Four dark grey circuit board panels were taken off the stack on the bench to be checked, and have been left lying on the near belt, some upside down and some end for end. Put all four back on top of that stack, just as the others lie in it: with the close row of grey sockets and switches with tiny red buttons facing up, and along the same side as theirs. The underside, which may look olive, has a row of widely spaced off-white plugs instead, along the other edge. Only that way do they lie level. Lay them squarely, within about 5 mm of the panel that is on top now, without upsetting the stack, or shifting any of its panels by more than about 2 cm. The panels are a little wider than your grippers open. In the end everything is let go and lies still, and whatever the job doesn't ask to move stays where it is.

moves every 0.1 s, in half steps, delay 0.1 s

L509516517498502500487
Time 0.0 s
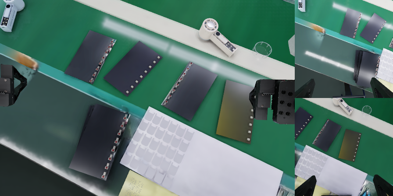C568 R558601294501589546600500498094 L425598303504587549600499493095

L517532532494504501486
L526552549492506501479
L528564560490506502486
L526564565492504503493
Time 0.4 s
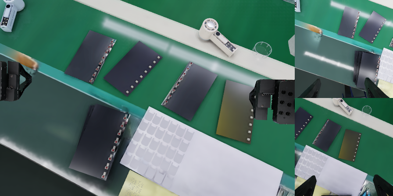C568 R558601294501589546600500498094 L429605309506589544599499488068

L527558567494504503486
L527556567495504505486
L526556565494504503493
L526560565492504503486
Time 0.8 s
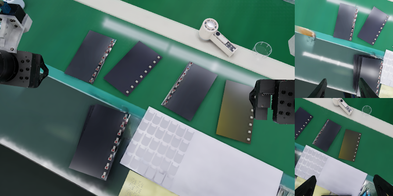C568 R558601294501589546600500498094 L434615319507591540599500484055

L528562562492504503486
L530562562492504503493
L530560562492506503486
L528556564494506503486
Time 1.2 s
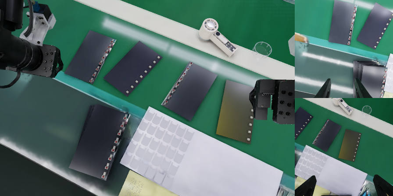C568 R558601294501589546600500498094 L439626328507594533598500480035

L529550566494506503493
L529550566497506505500
L530550564495506505500
L530554562494506503500
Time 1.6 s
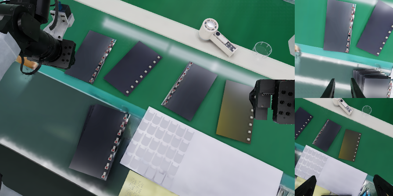C568 R558601294501589546600500498094 L444636338507596529597501476028

L530556560492506503500
L529560558492508503500
L529560556492508503500
L529562554490508504500
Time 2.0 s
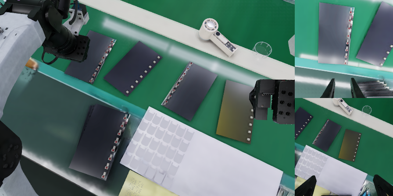C568 R558601294501589546600500498094 L448646348507597525596500473028

L528564550491510506500
L525562543491510506500
L518548524491508506500
L512542514490508504500
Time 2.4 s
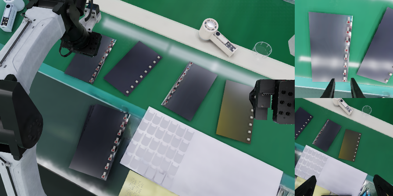C568 R558601294501589546600500498094 L453656357506597522595501469028

L510536511490506504500
L510536511490506504500
L509538507488506504500
L510536498488506504500
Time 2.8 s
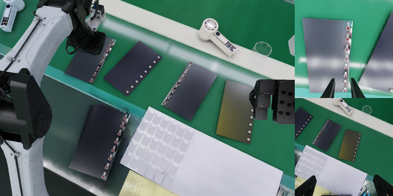C568 R558601294501589546600500498094 L454660361506598521595501468028

L508530497488506504500
L507526495490506504500
L506524497490506504500
L505526495490504504500
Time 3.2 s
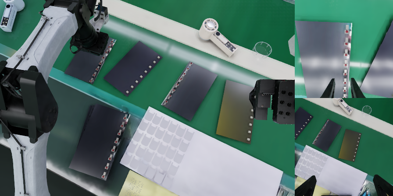C568 R558601294501589546600500498094 L455663362506598519594501466028

L505528495490504504500
L505524491490504504500
L502518488490504504500
L502512488492504503500
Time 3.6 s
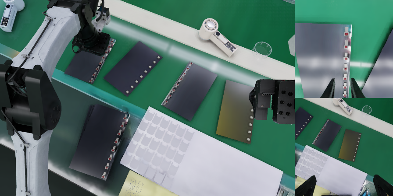C568 R558601294501589546600500498094 L456665363506598518594501466028

L500510488492504503500
L500510488492504503500
L500510488492502503500
L500512490494502503500
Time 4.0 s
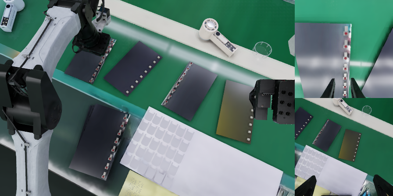C568 R558601294501589546600500498094 L456665363505598517594501465028

L501510492
L501506494
L499504496
L500504498
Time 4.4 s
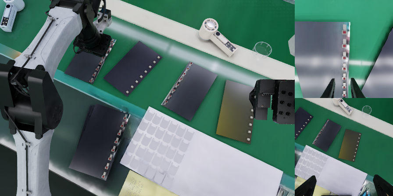C568 R558601294501589546600500498094 L456666363505599516593501464028

L500504498
L500504498
L500504498
hold
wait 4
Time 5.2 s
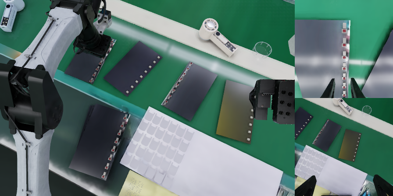C568 R558601294501589546600500498094 L456667362505599515593501464028

hold
L503510504
L505520507
L507524507
L507524509
L506518511
L506516513
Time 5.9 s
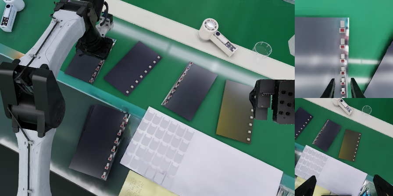C568 R558601294501589546600500498094 L457671362504599514593501464028

L504514512
L504516510
L503516508
L501512508
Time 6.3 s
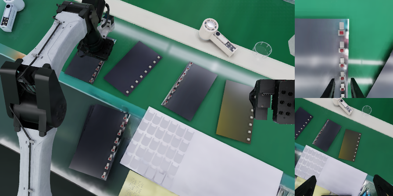C568 R558601294501589546600500498094 L457673362504599514593501463028

L502508510
L501504508
L501504508
L501504508
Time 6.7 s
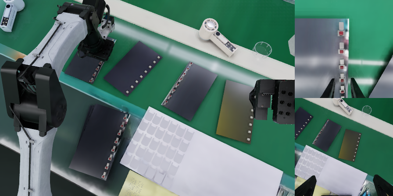C568 R558601294501589546600500498094 L457673363504599514593501463028

L501504506
L501504506
L501504504
L500504502
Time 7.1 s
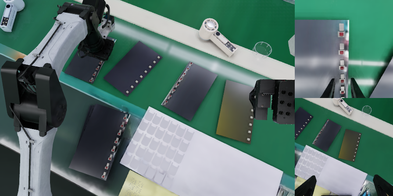C568 R558601294501589546600500498094 L457673363505599515593501463028

L500504500
L500504500
L500504498
L500504498
L500504498
L500504498
L500504498
L500504498
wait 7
L500502498498500500473
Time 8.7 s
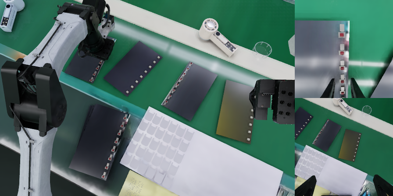C568 R558601294501589546600500498094 L457673364505599516593501464028

L500502498498500500473
L503502495498500498491
L501502496498500498494
L501502496498500498494
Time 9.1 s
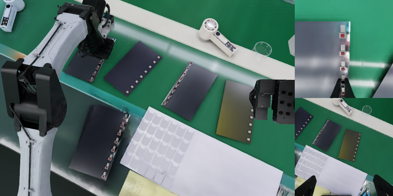C568 R558601294501589546600500498094 L457674364504599517593502464008

L501502496498500498494
L501502496
L502502498
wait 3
R505512503500502500487 L502472502502500498494
R509524507502502500487 L501442504506500497494
R511530508502504500492 L501418506508500499494
R521542515506506499485 L502398500508500499494
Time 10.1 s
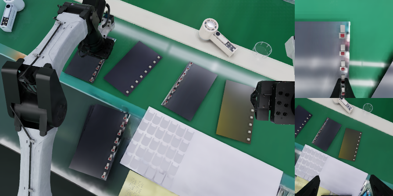C568 R559605294501590544600501497082 L457673363504599514593501464008

R528550522512508498486 L502384500512498498494
R525542520512508498493 L502398498512498498494
R524534527514506498486 L504392477510498498494
R523528531516506498486 L507374465514498498494
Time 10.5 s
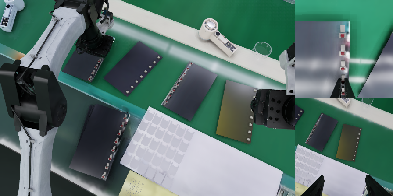C568 R562615296502590543600501493062 L457668361504599511594500465008

R525538528516506498492 L511354454518498497494
R518522522514504498500 L509360470522500497494
R511502519514502498500 L507378493524500496494
R514504522514502498486 L505400479522498497494
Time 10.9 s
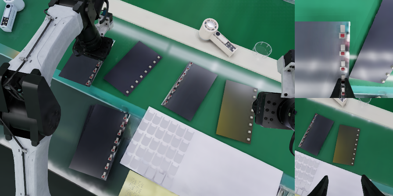C568 R565621298504589545600500490055 L459658354505599512594499465008

R518526522512504498486 L505412453516498498494
R521546519510506500492 L509400432518498497494
R517530518510504500500 L512390464526498496494
R518524524512506498486 L515392465530498495494
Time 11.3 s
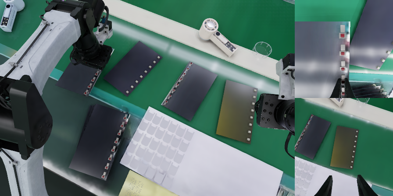C568 R567629298506589546599500488041 L459656341504600506594498465008

R519526527514506498486 L512408460528496496494
R522544527512506500492 L510424438522496497494
R520532521510506500500 L510424458522498497494
R522532525510506500500 L510426462524496496494
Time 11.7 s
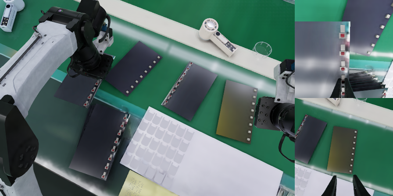C568 R570635300508588548599499485028 L461652330504600506594498466008

R521536529512506500500 L510432458526496496494
R522550527510508500500 L508440436524496496494
R518538522508506501500 L507436456524498496494
R520534525510506500500 L508438462525496494494
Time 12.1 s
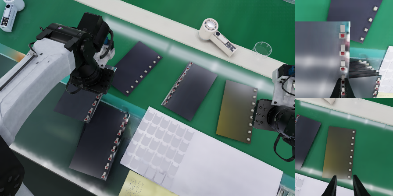C568 R572643302509587549598500483028 L463651318505600506594498466008

R522536527512508500500 L510448458523494494494
R524550527510508500500 L510458438522496497494
R518538522508506501500 L509452456522496497494
R520536523510506500500 L508454462524496496494
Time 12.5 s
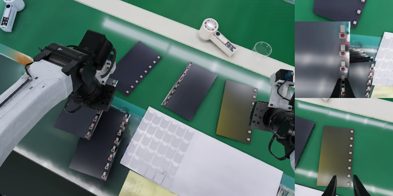C568 R575651304510586549598500480028 L465651307505600506594497466008

R520536525512508498500 L506462461523494494494
R522546523510508500500 L504472447522494497494
R517538520508506501500 L506468459522494497494
R519528519510506498500 L506468475521494495494
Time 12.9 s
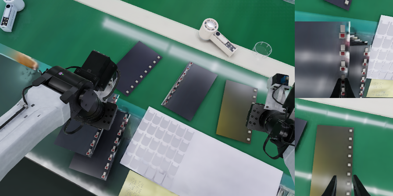C568 R576658305512586550597500477028 L466653296506600507594497467008

R515522520512506498500 L504472485521494495494
R513524516510506498500 L502476486522494497494
R512522514508506499500 L502474489522496497494
R512518512506506499500 L504470497521496495494
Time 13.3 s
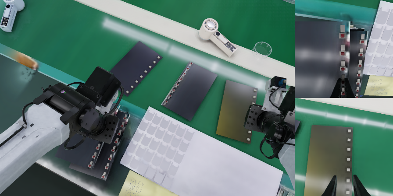C568 R577662306513584553597501476028 L467655290505600507595497468008

R512512512506506499500 L503468504521496495494
R511514508504506499500 L503468506521496495494
R511514506504504499500 L503468504521498495494
R509516505 L501468504521498495494
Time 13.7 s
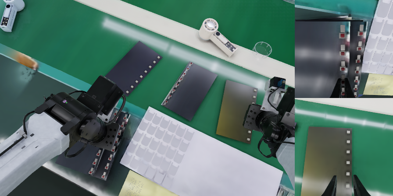C568 R578664308514583554597500474028 L467656287506600507595497469008

R509516503 L501468504521498495494
R509512503 L502466510521498495494
R507508503 L501466516521498495494
R507504503 L501464520521498495494
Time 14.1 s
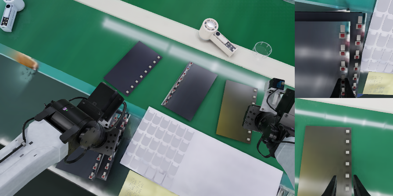C568 R579665308514583554597500474028 L467657285506600508595497469008

R504504501 L499464520520498497494
R504504501 L499462520520498497494
R504504499 L499462520520498497494
R502504500 L501466520517500495494
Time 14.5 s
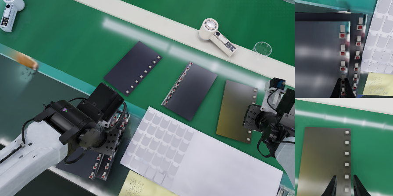C568 R579665308515583554596500474028 L467656286506599511595498470008

L502474516514500496494
L504484512508500497494
L504490510
L503494506
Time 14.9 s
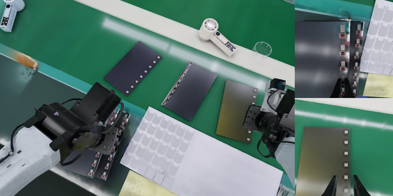C568 R580666308515582555596500473028 L467653287507599516595498470008

L503496504
hold
hold
R501514496 L517502495
R503524493 L533502491
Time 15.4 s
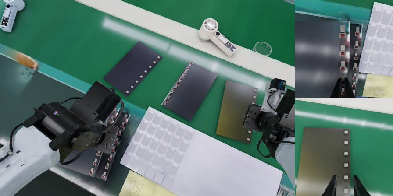C568 R580666308515582555596500473028 L467652288507598516595498470008

R503524493 L533504491
R502522500 L529512493500498502494
R503516504 L519520495
R503512506 L515520496
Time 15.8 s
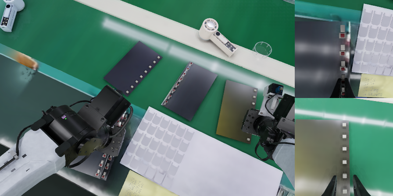C568 R580671306515583553596501472028 L473652286509598518595497468008

R503510504 L508524497
R501506508 L502526498
R501508506 L497530496
R499506504 L495536495495500505494
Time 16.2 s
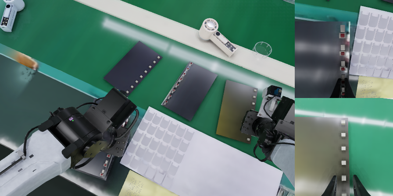C568 R580673306515583554596501472028 L475652287510598520595497469008

R498504502 L493542491493500505494
R498504500 L493538491493500505494
R496504499 L493532491495500505494
R498504498 L494526491495500505494
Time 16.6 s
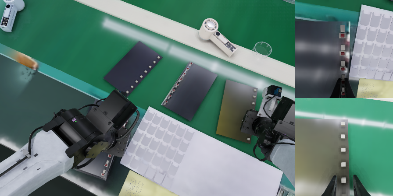C568 R580673307515582555596501472028 L475655287510598519595497469008

R497504496 L494524491495500505494
R495504497 L492524489493500505494
R497504496 L492524489493500505494
R495504497 L492520489495500505494
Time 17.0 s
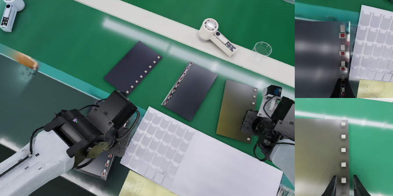C568 R580673307515582555596501472028 L475656287509598518595497469008

R497504496 L495512493
R497504496 L500504498
R497504496
R497504496
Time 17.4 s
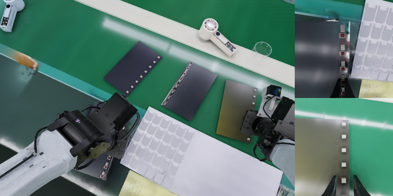C568 R580673307515582555596500473028 L474658286508598517595498469008

R497504496
R497504496
R497504496
R497504496
R498504498
R498504498
R498502498
R498504498
R498502498
R498502498
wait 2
R500502498
R500502498
hold
R498502498498502502473 L500496500500500500514
R500502498500502502473 L500492500500500500508
R503502495498504498490 L500488500500500500512
R505502495498504498494 L500482500
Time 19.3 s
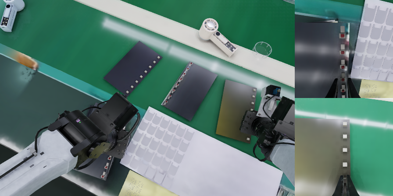C568 R580673307513582556596502474007 L474657286508598518595498469018

R506502497498504498495 L498480498
R505502495500504498495 L497480496
R504502497 L495484497
R504502497 L495490497
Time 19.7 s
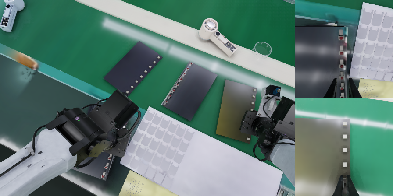C568 R580673307513582556596502474007 L475655287508598518595498469021

R504502497 L495492497
R503502495 L497492496
R501502496 L497492496
L498492498
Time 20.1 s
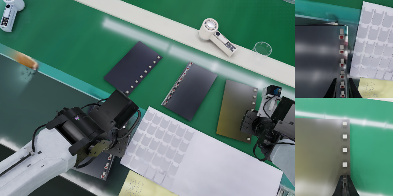C568 R580673307514582556596502473006 L474655286507598517595498469021

L498492498
L500492500
L500494500
hold
